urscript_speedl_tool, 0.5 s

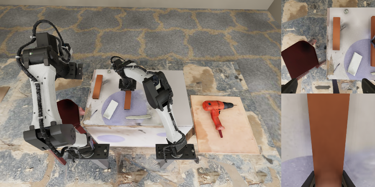R -63 817 556, 2 99 12, 100 -1 -3, 36. L -309 549 460, -1 88 47, 100 1 0, 94. Camera 1007, 1 84 55, 100 -2 0

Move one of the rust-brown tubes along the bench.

speedl(in_tool([-0.001, -0.002, 0.023, 0.00, 0.00, 0.00]), a=5) # right
rq_move(255) # right
speedl(in_tool([0.000, 0.000, 0.000, 0.00, 0.00, 0.00]), a=5) # left
rq_move(0) # left
